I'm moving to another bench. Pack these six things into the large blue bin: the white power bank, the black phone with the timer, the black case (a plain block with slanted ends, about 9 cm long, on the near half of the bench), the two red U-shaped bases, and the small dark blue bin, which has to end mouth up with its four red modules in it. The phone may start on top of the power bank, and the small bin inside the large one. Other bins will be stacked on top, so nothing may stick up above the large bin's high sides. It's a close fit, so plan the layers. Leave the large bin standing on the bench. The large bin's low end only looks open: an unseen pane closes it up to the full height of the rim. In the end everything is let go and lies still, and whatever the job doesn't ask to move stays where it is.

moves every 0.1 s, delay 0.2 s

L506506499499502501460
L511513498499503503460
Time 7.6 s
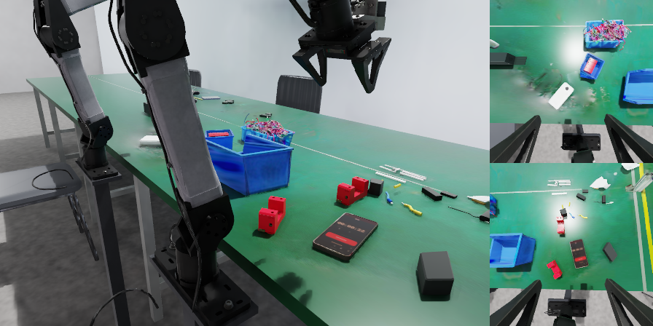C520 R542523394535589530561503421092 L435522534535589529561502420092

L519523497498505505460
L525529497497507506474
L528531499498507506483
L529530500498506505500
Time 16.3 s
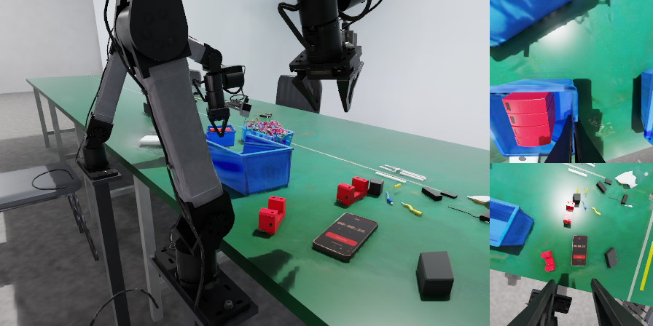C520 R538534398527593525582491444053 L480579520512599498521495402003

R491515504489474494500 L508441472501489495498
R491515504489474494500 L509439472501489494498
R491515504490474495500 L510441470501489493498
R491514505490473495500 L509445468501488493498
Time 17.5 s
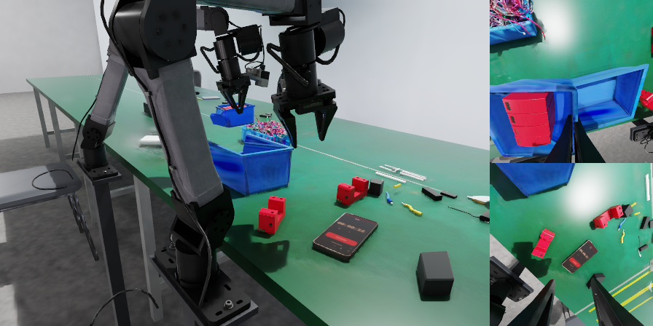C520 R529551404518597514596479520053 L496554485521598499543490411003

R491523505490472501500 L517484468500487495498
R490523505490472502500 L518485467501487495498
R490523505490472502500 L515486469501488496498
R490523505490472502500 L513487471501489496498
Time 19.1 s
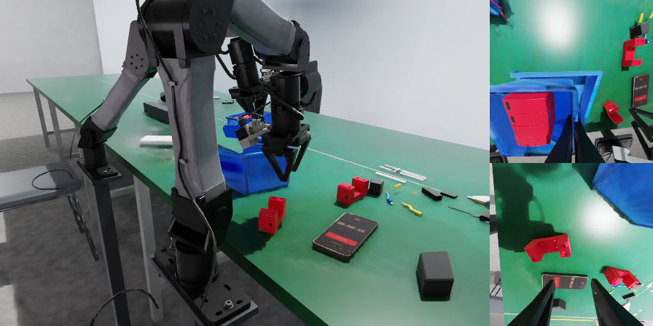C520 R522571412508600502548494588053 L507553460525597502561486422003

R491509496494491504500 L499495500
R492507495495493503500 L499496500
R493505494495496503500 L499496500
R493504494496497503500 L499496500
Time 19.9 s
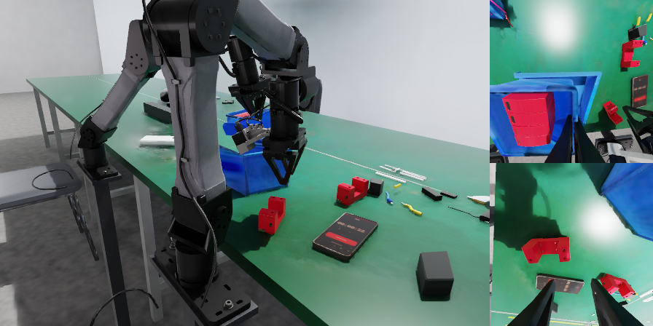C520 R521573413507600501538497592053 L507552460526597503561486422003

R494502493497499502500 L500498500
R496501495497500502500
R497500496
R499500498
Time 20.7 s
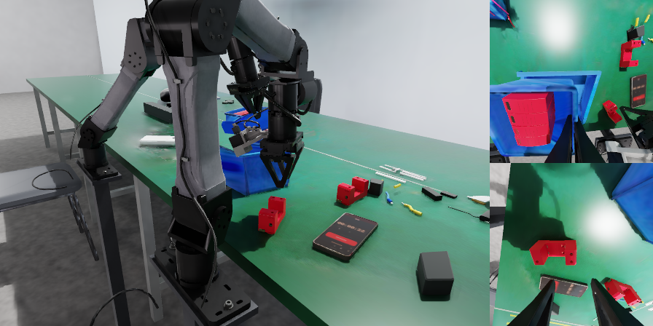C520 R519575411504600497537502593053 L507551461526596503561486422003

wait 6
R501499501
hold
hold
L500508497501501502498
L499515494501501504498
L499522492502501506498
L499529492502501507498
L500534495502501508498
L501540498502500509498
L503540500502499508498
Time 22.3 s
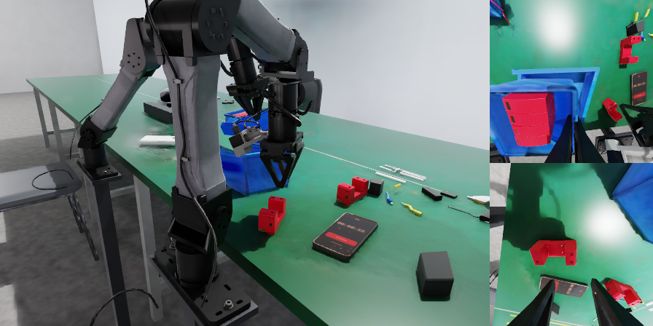C520 R519575411504600496537502593053 L506552458525597503560487421003

L504541499502499507498
L504542500502499507498
L504542499502499507498
R498505501 L504541499502499506498
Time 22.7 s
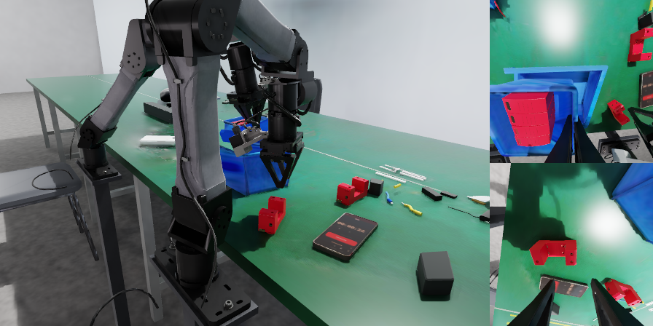C520 R519575411504600496537502593053 L505559458521598504560490421003

R495511501 L504541499502499506498
R493517500501501500500 L503540499502500506498
R492523499 L503538499501500506498
R494523499 L502538499501500506498
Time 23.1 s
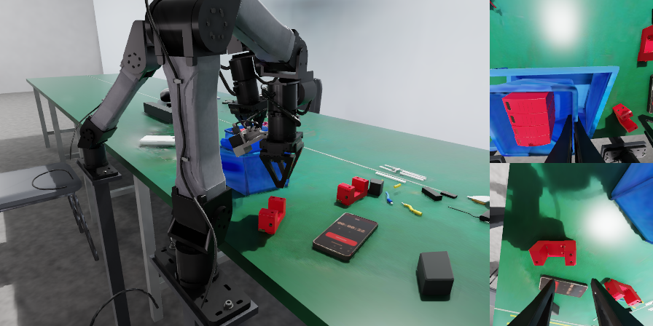C520 R519576411504600497537502593053 L506565458519598504560491421003

R496521501 L501539499502499506498
R498519502 L499540499502499507498
R498519502 L499539499502499506498
R498518501 L499539499501500506498
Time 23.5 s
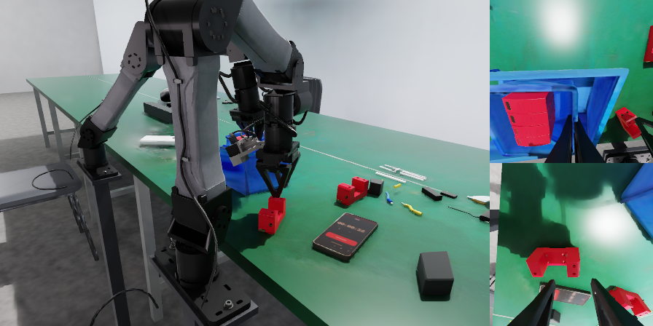C520 R517580411504600496538502593053 L507569458519598504561492421003

R498517501 L499538499501500506498
R498514500 L499531499501499505498
R497512500 L499530499501499505498
R497512499 L498531499501499506498
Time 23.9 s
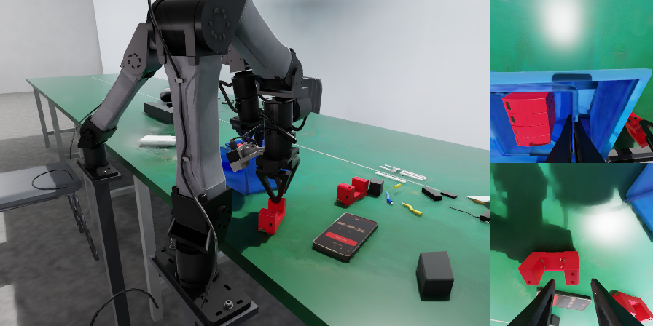C520 R518583411504600497538501592053 L507574458518598504561493421003

R496513498 L497531499502500506498
R496512498 L497529499502500506498
R496512498 L496531499502500507498
R496512498 L496532500502499507498
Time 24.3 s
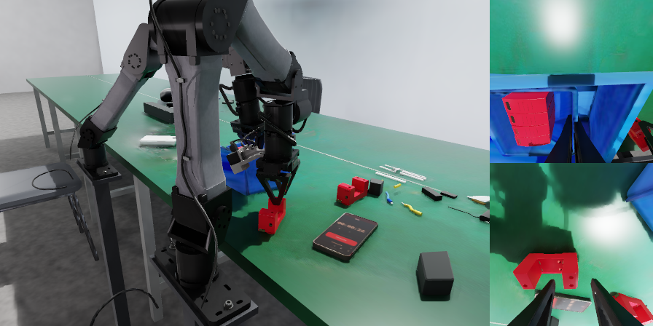C520 R518585411505600497538500592053 L507576457519598504561492421003

R496512498 L496533501502499507498
R496511498 L495531501502499507498
R496510498 L495528501502499507498
R496509498 L495525501502499506498
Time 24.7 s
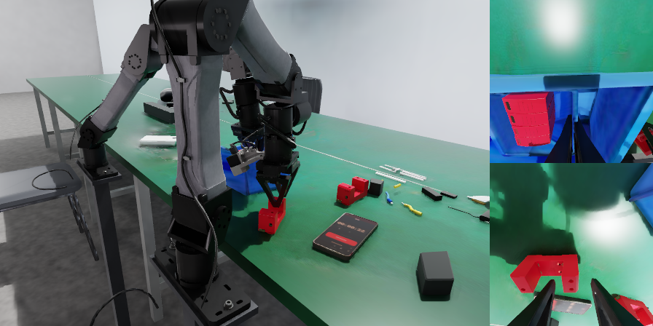C520 R518586411505600498538500592053 L507578457518598504561492421003

R496509497 L495524501502500506498
R497506498 L495524501502500507498
R498504500 L495523501502500506498
L496520501502500506498
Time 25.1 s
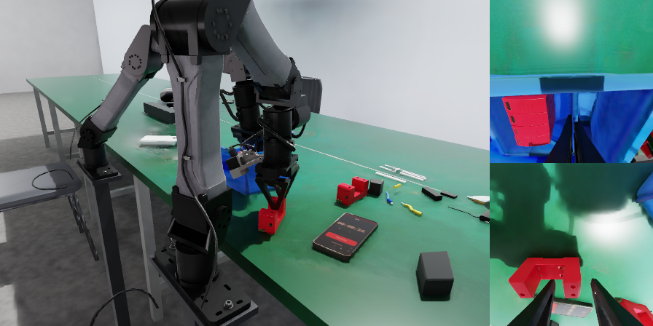C520 R517588411504600497538501593053 L507580457518598504561493421003

L497511501501500504498
L498503501
hold
hold
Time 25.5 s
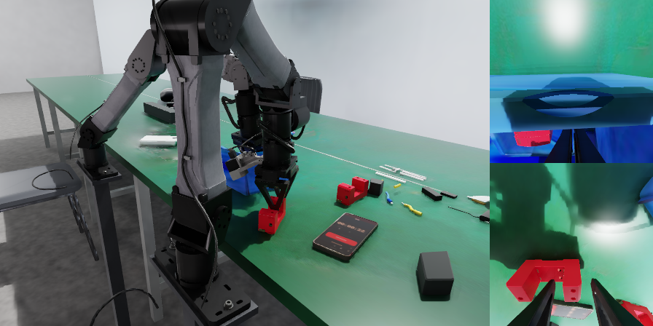C520 R517588411505600497538501593052 L506585457514599505561496421003

L500501501500500501514
L500501501500500501510
L499501500500500501507
hold
L498499501
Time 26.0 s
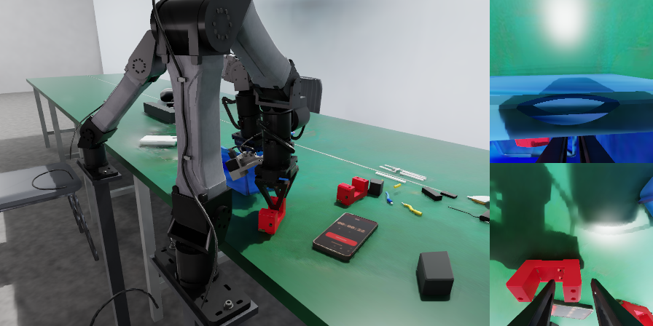C520 R517588411505600497538501593052 L507585457514599506561496421014

L498499501
hold
hold
L499491501
L500481501500500499500
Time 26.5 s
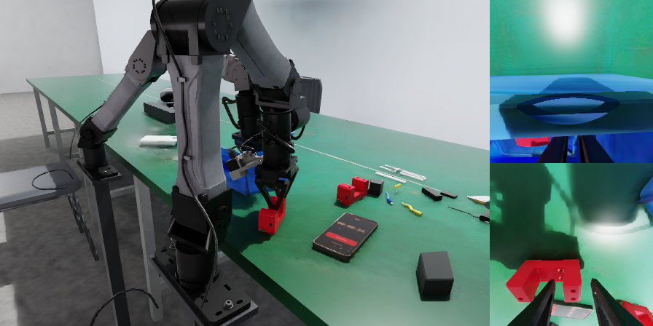C520 R517588411505600497538501593052 L507585457513599506561496421013

L501471502
L499466503500500499500
R500500499500501500460 L497461504500500498500
R500500499500501500460 L495460505500500498500
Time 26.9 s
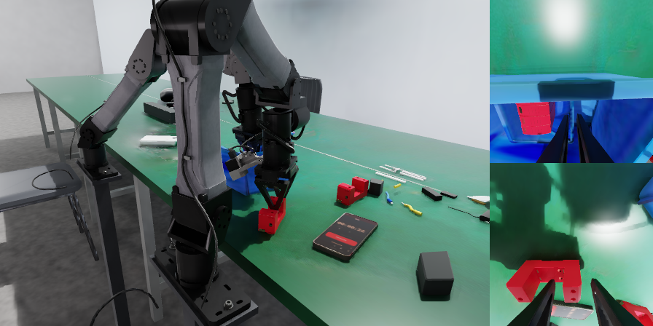C520 R517588411504600497538501593052 L508579457515599505561495421013

R500500499500501500466 L489459508500501498540
R500499500501500500480 L486454511500502496540
R500490500500500500480 L477460520500505496540
R500482500500500500480 L471461529500507496540
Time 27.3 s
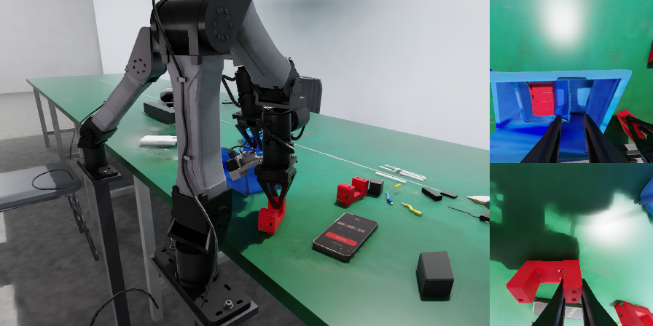C520 R517588411504600497538501592021 L507570456516599505561494421042

R500468500501502499490 L467469537500508496530
R501455500501503498490 L472477537499509495510
R503445505503506495490 L474486534499510495500
R502442505504508493490 L477489530498511494500
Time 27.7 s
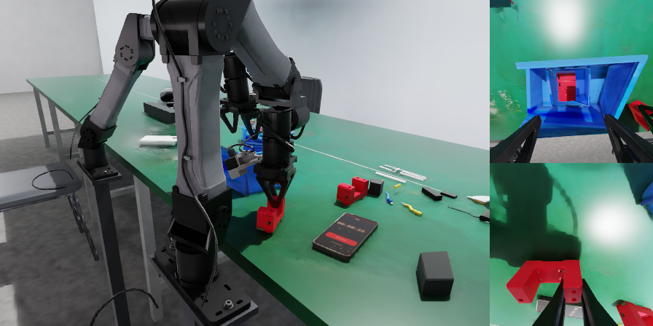C520 R516586410503600495539503592021 L497563465513599506557498418091

R500445507503510493490 L478488528497512493500
R501448507502512492490 L478486528497512493500
R502451513502513491490 L478487528497512493500
R503453518502514491490 L477489527497512493500
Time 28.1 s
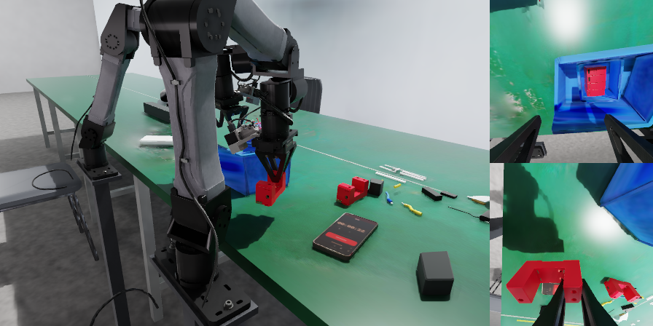C520 R516573414506600500545497589021 L486563477511599508551501414091

R504458523502514491490 L476492527497512494500
R505464525501514492490 L476494526497513494500
R505471527500514492490 L476495526497513493500
R506473529501514491490 L476497526497513493500
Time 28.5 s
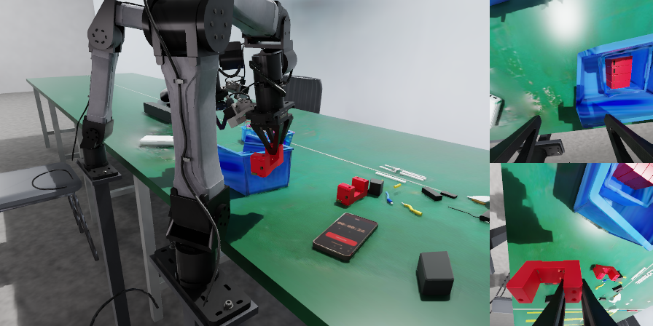C520 R515560423512599503554490584021 L476562488510599507544502410091

R506475532502514491490 L476498526497513493500
R507476534503514490490 L477499526498513493500
R507478535504514490490 L477502525498514493500
R507480536504514490490 L477503525498514493500
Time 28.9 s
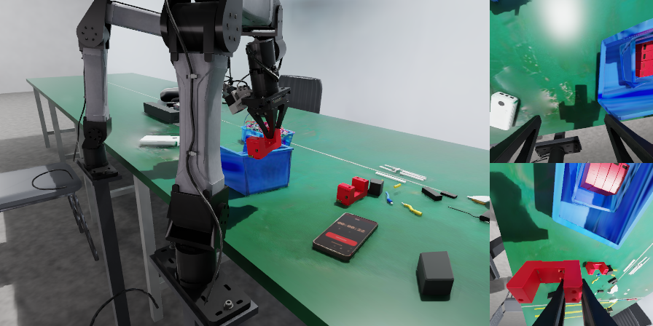C520 R515555434517599503563487577021 L466563499509599505537502407091

R507483536504514490490 L477504525498514493500
R508485537505514490490 L478504525498514493500
R508487534504513490490 L478505525499514493500
R508488531504512491490 L478506525499515492500
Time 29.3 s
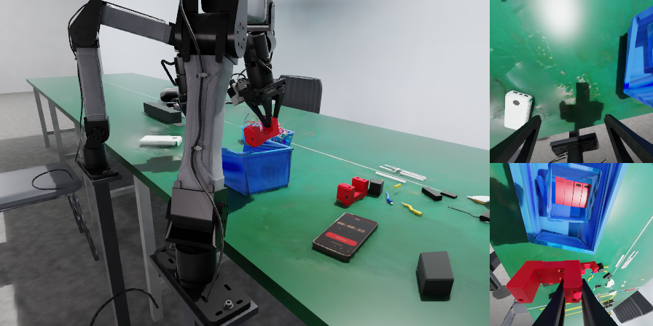C520 R515552447523597504570481569021 L456566509507600503529501404091

R508488524504510492490 L478506525499515492500
R508488516503508492490 L478506525500515492500
R508488507502505493490 L479506525500515492500
R508488503502503494490 L479506525500515492500
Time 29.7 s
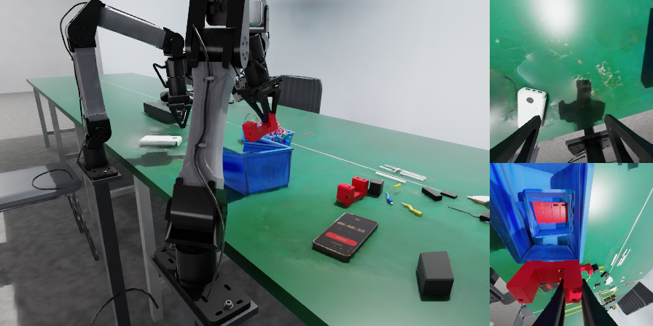C520 R515552458527596504576476561021 L446569519506600501521500402091

R508489501501502494490 L479506526501515492500
R508489502502501495490 L479507526501515492500
R508489502502501495490 L480509524501515493500
R508489503502501495490 L483509521500514494500
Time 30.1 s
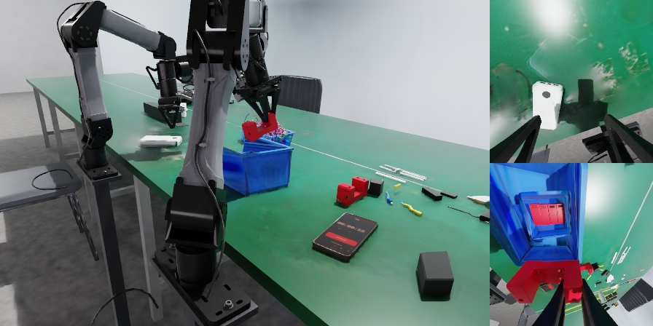C520 R515552458528596503577475559021 L436572530506600501513500401091

R507490503502501495490 L488510516500513494500
R504494502501501497490 L492510512499511494500
R502499500 L495509510499510494500
L496508508499508494500
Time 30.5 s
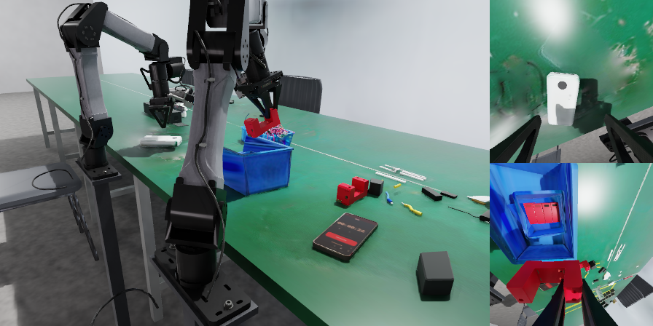C520 R516549459532595505576471558021 L428574538507600501504501400091

L498507507499507494500
L500505506500506494500
L502504504500504494500
L503503504500504493500
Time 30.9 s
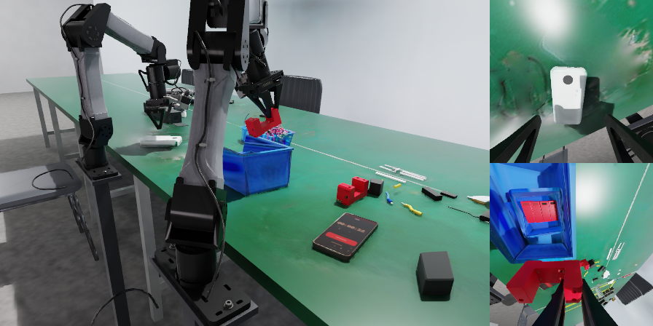C520 R517549459533594505576471557021 L425576541506600500498500400091

L502504505500503494500
L501504506500503494500
L502503505500503494500
L504502504500502493500
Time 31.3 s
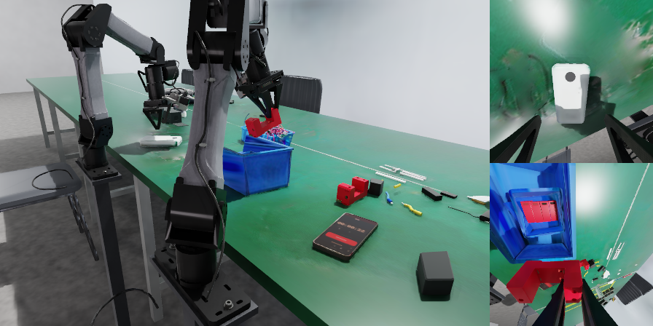C520 R517549459533594504576471557021 L423577543506600499495499400091

L506501503500502493500
L507500502500501493500
L508500501500501493500
L508500501501501493500
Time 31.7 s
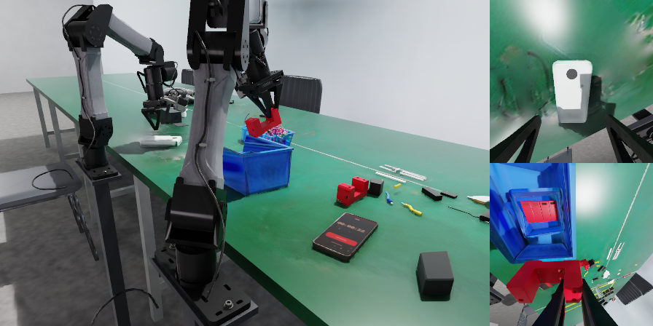C520 R517549459533594504576471557021 L422577543506600499494499400091

L508500501501501493500
L506500501501500494500
L504500499500500496500
L501500497
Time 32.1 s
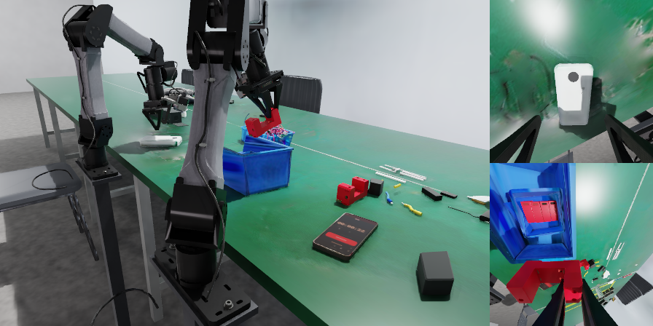C520 R517549459533594504576471557021 L423577544509600499493500400091

L500500497
L499499498
L499498499
L499498500
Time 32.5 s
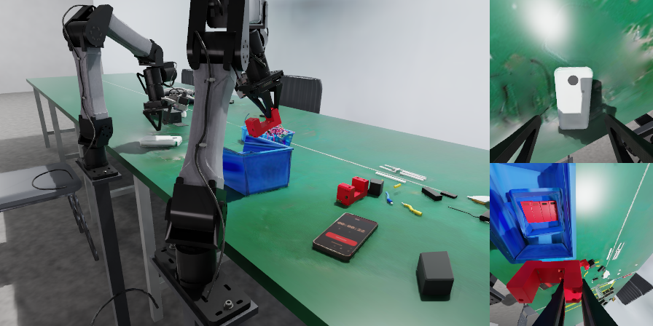C520 R517549459533594504576471557021 L424578544512599498493499400091

L499498500
hold
hold
hold
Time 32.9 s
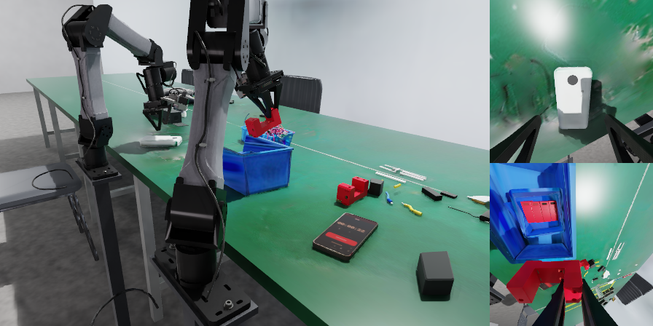C520 R517549459533594504576471557021 L424577543512599499493500400091

hold
R499507503498499500490
R499515506496499500490
R499522508494499500490
R500524508494499500490
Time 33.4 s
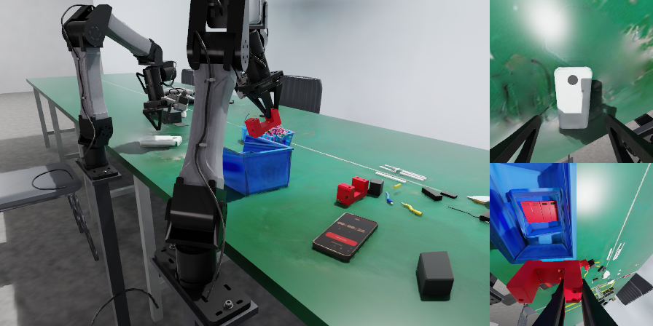C520 R516550459532595504576472558021 L424577543512599499493500400091

R502522504495500500490
R503520502496500500490
R504521500497500500490
R505526498496500500490
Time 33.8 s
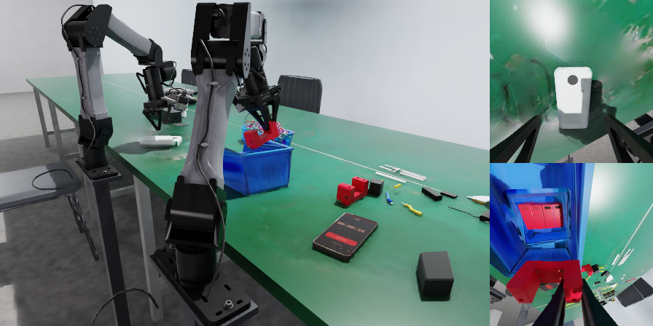C520 R516558461531595497576477561021 L424577543512599499493500400091

R505530496495500500490
R506531496495500501490
R507529496496500501490
R506528495497499501490
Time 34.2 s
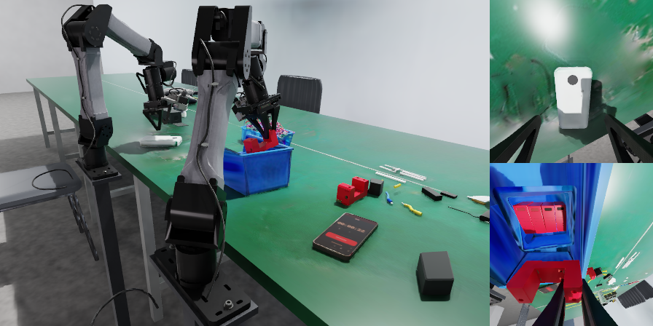C520 R516565461530595494576480561021 L424577543512599499493500400091

R505527495497499501490
R505526494498499502490
R505524495
R505523494498499502490
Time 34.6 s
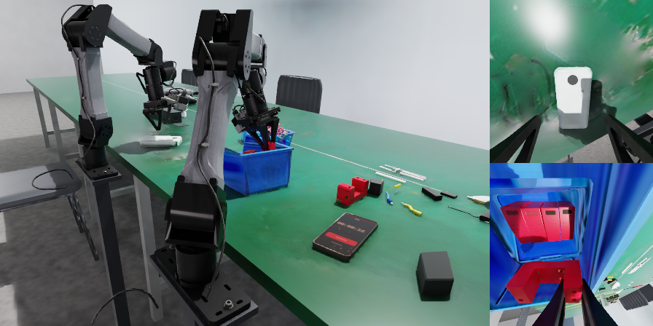C520 R515572460530595490576483562021 L424577543512599499493500400091

R505516496
R505513497
R505515495
R505516494498499502490
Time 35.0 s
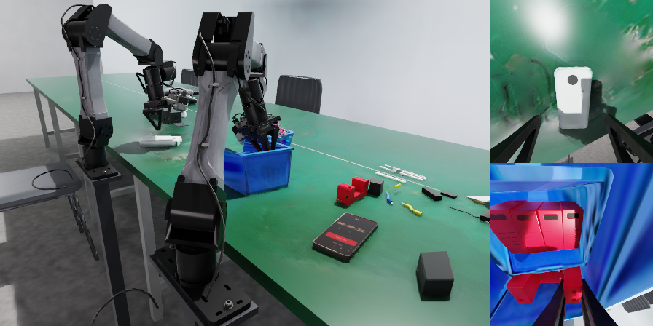C520 R515578459529595490576484563021 L424577543512599499493500400091

R505514494
R505513494
R504515493498499502490
R503515493498499503490
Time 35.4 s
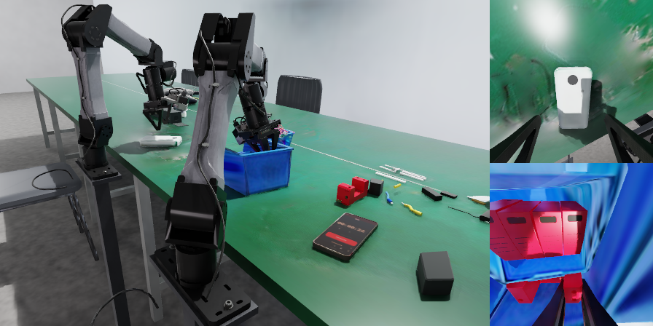C520 R516580459529595490576484563021 L424577543512599499493500400091

R504512493498499502490
R504510494
R503508494
R503507494
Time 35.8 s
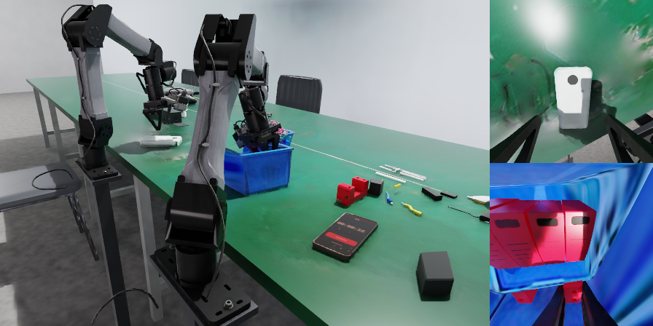C520 R516583458528595489576485563021 L424577543512599499493500400091

R503507494
R503507494
R503506495
R503503496
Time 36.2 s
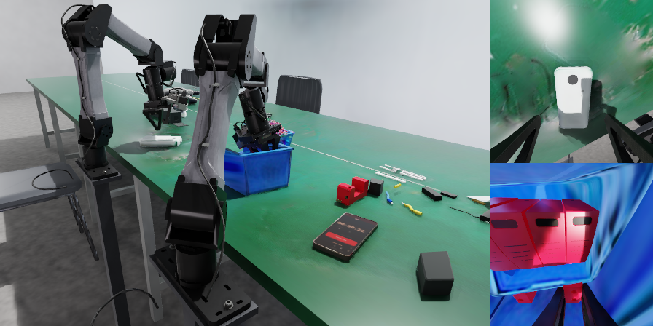C520 R516583458528596489576485563021 L424577544512599499493500400091

R501502498
hold
hold
hold
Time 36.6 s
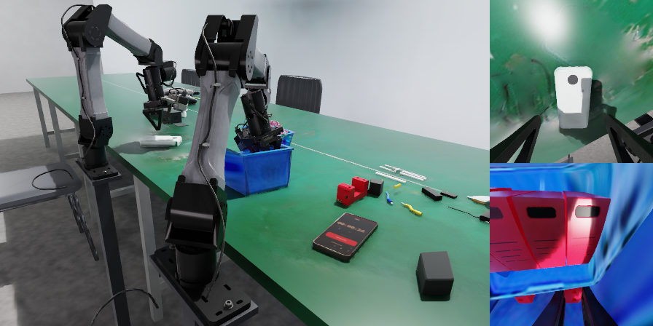C520 R517584457527596488576486563021 L424577544512599499493500400091

R500500499500500500514
R500500499500500500509
R500500500500500500506
hold
hold
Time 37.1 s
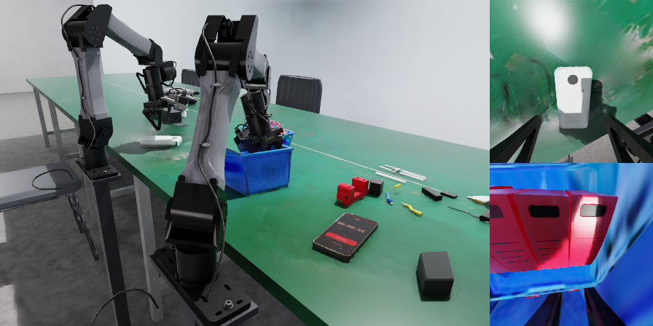C520 R517585457527596488576487564030 L424577544512599499493500400091

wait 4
R500490502
R501482504501501499500
R501471506502501498500
R501463507502501497500
R499459505502501497500
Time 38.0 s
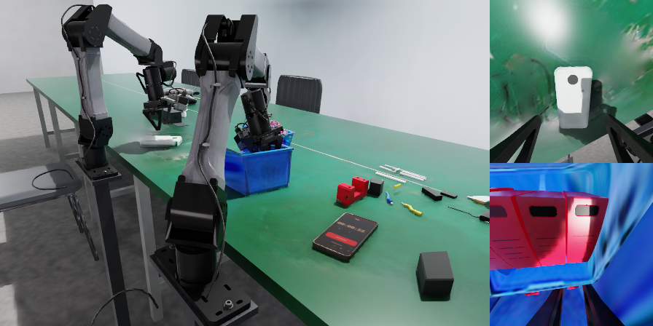C520 R517583458527596489576486564029 L424577544512599499493500400091

R498457502502501496500
R498456498503502497500
R498453496504502497500
R508458488505501500523
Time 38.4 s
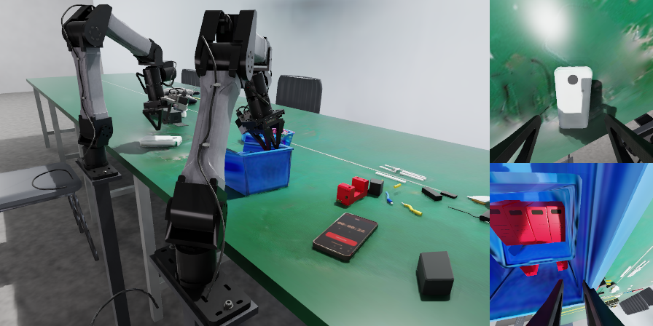C520 R518573461528596494576482562029 L424577544512599499493500400091

R518462481507500503523
R526469474507498506512
R533475470506498508500
R533482474507496509500
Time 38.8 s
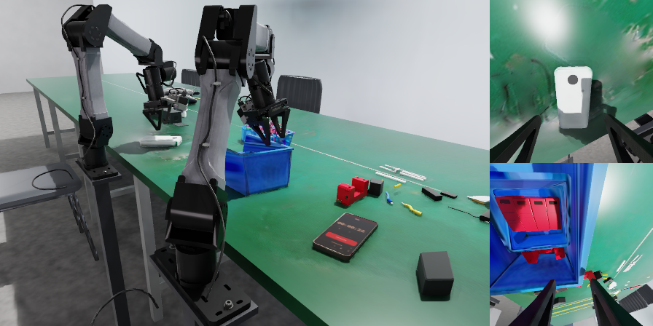C520 R521566459527596496577481562051 L424577544512599499493500400091

R529488479508494510500
R526492481508493510500
R526492482509493510500
R526493483510493509500
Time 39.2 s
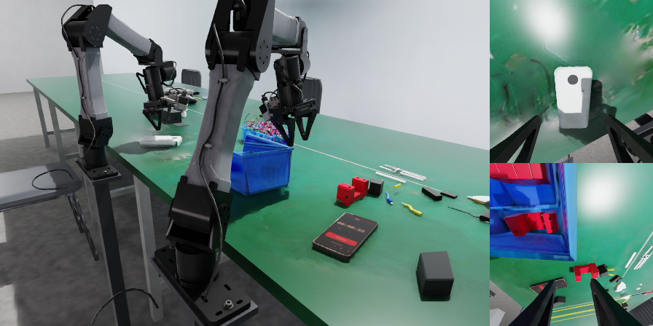C520 R534565448517599497579489560051 L424577544512599499493500400091

R525495483510493509500
R524498483510493509500
R524500485510493509500
R522505486509493509500
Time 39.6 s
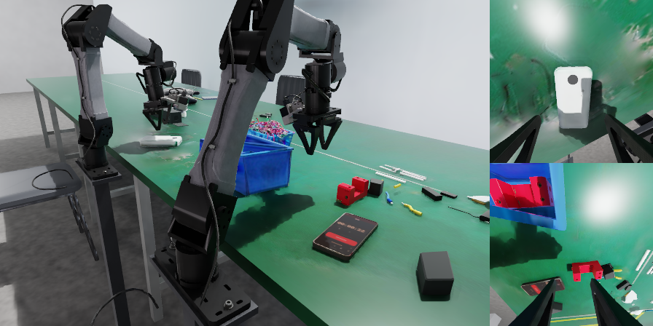C520 R544567440505600501579495561051 L424577544512599499493500400091

R518509489508493508500
R513511494506493508500
R510513497505494507500
R508511498504495506500
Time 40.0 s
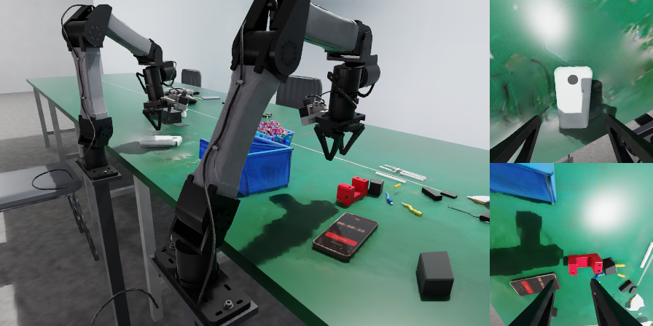C520 R553569433498600508578497563051 L424577544512599499493500400091

R508506499505496505500
R508502500505497504500
R507501501505497503500
R505498504504498502500
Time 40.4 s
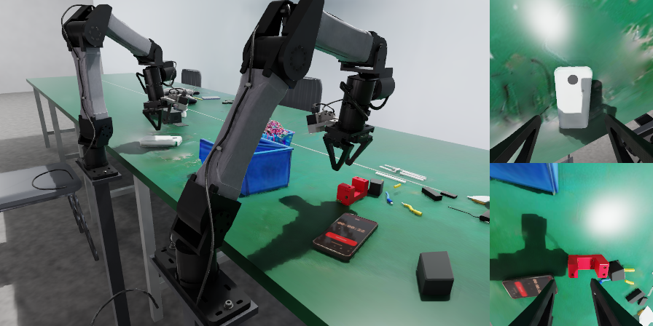C520 R556574431491599508575501566051 L424577544512599499493500400091

R505497504504498502500
R506498503504498502500
R506499501504499503500
R504499500503499502500
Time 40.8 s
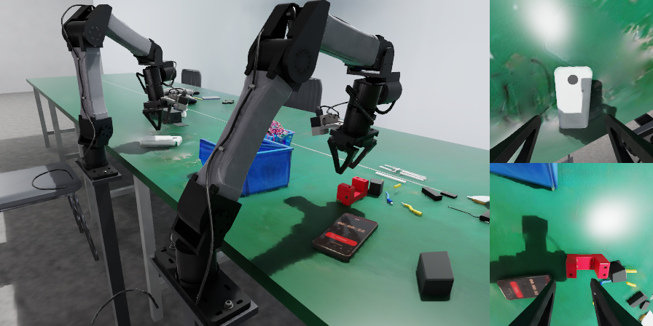C520 R558575430489599510574501567051 L424577544512599499493500400091

R502497502503499502500
R500495504503499501500
R500495505
R500495504
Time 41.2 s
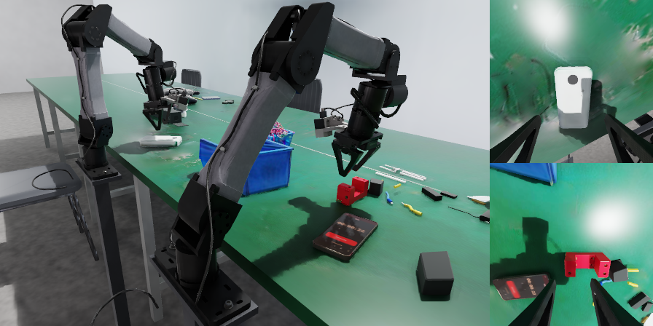C520 R559576429488599511574502567051 L424577544512599499493500400091

R500495504
R500496503
R499497502
hold
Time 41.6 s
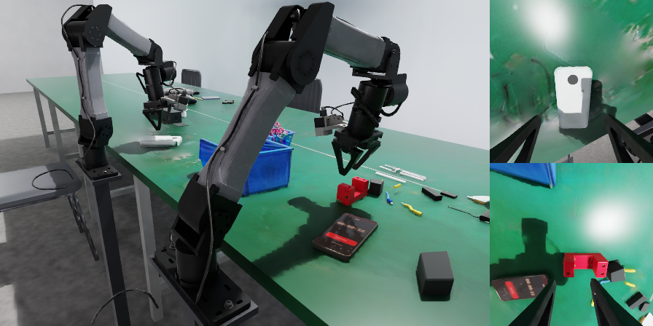C520 R559575430488598513574500568051 L424577544512599499493500400091

R498500499
R498500498
R498500498
hold
